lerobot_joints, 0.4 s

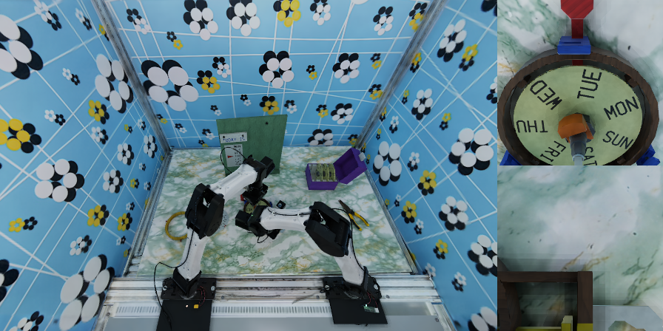R joints 63 122 83 -60 35 106, 248 -34 25, 45 -39 -81, -65 -76 0, 15. L joints -37 122 105 -72 0 -87, 330 47 85, 1 -2 -100, 76 -65 2, 39. Camera -129 66 893, 64 1 -77, 0 -100 -2
{"right_j1.pos": 62.9, "right_j2.pos": 122.2, "right_j3.pos": 82.9, "right_j4.pos": -60.0, "right_j5.pos": 35.3, "right_j6.pos": 105.8, "right_grip.pos": 16, "left_j1.pos": -37.4, "left_j2.pos": 121.8, "left_j3.pos": 105.4, "left_j4.pos": -71.7, "left_j5.pos": 0.2, "left_j6.pos": -87.3, "left_grip.pos": 42}

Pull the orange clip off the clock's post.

{"right_j1.pos": 62.9, "right_j2.pos": 122.2, "right_j3.pos": 82.9, "right_j4.pos": -60.0, "right_j5.pos": 35.3, "right_j6.pos": 105.8, "right_grip.pos": 0, "left_j1.pos": -37.4, "left_j2.pos": 121.8, "left_j3.pos": 103.2, "left_j4.pos": -69.6, "left_j5.pos": 0.1, "left_j6.pos": -94.2, "left_grip.pos": 41}
